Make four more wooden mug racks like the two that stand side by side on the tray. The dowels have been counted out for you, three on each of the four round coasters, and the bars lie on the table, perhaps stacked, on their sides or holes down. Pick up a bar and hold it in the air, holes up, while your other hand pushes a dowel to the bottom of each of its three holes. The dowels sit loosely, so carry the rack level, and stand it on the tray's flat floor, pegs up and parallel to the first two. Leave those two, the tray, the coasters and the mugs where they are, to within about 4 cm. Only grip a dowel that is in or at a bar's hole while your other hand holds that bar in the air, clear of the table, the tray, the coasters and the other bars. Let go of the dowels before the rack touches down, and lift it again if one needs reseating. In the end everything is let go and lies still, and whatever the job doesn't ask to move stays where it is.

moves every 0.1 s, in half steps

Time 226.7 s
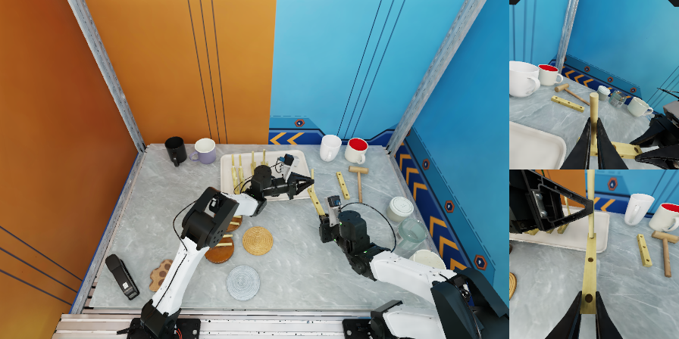C550 R563692364478551583597499526017 L555678392598495517514461409008

L497544508
L496538506
L496526504
R499496503 L495522507
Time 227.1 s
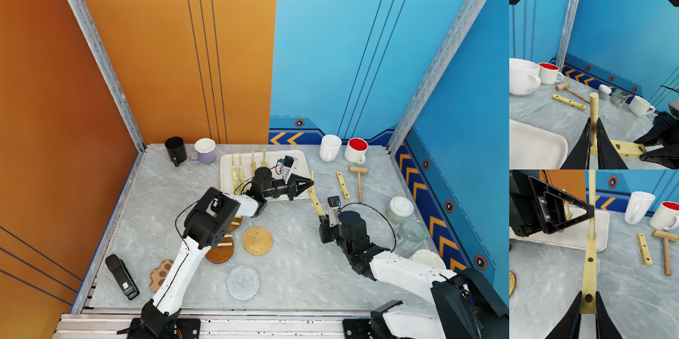C550 R563693364478552583597499526017 L555681392598495517514462409008

R499496503 L492522511
R499496503 L490522512
R499496503 L488524513495500503494
L488524513495500503494
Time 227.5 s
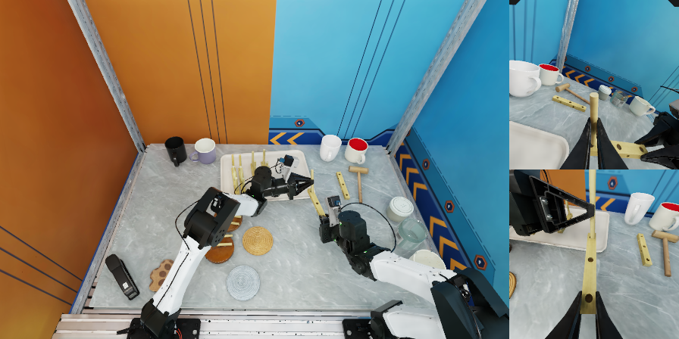C550 R563693364478551583597499526017 L555680393598495517514462408008

L489526510495500503494
L491526509493500504494
L492526506493498504494
L492526506493498504494
L492526506493498504494
L492526506494500505494
L494524505494500505494
